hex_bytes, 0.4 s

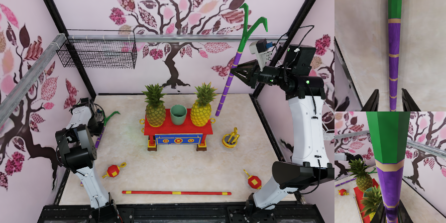R 251 387 517, -81 21 55, 57 1 82, 17. L -395 819 498, -14 99 5, 99 14 -7, 34. Camera 880, 0 77 63, 100 0 0

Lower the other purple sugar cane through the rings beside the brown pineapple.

7F880580A7F37FD80DFFF8477D67B18248757FFA35
